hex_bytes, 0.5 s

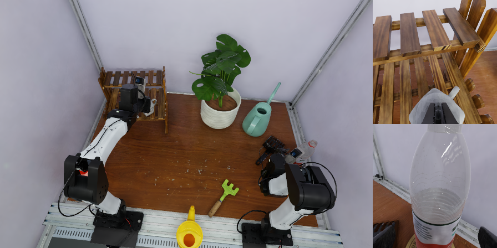R 515 828 395, 86 12 49, 50 -5 -86, 90. L -177 691 622, 15 51 85, 98 0 -17, 8. Camera 943, 2 82 57, 100 -2 0

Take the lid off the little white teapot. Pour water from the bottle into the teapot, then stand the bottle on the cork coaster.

84A7FE70E8038118010007D48008228007F8800F58
